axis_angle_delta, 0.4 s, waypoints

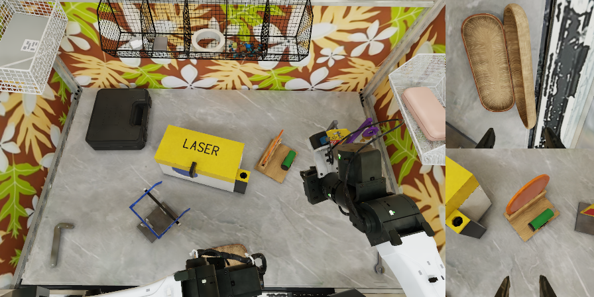R 308 -218 232, 60 22 -77, 34 -94 0, 28. L 75 12 122, 11 -6 -99, -99 -5 -10, 43. Camera 66 -2 834, 46 -1 -89, 1 -100 1

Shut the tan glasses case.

right rotation: 0.22 0.52 0.83 0.1; gripper: 2.8
left position: -0.3 -2.2 -1.4; rotation: -0.59 0.00 0.81 7.2; gripper: 4.3
